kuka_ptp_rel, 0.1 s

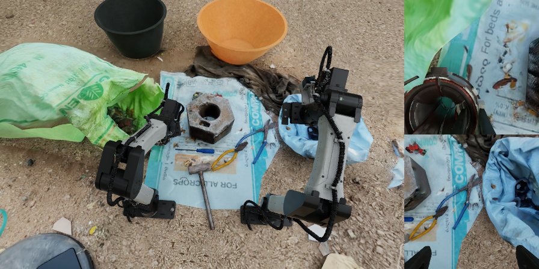R joints -13 76 98 -84 -5 -11, 272 -276 301, 47 -1 -88, -1 -100 1, 94. L joints -13 84 49 -32 -12 -24, 322 192 68, 43 12 -90, 24 -97 -1, 15. Camera -159 35 894, 50 1 -87, 6 -100 2

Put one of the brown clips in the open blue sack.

L: PTP_REL {A1 -1.07, A2 0.31, A3 0.82, A4 -0.79, A5 -0.26, A6 -1.07}
L: GRIP(10.5)
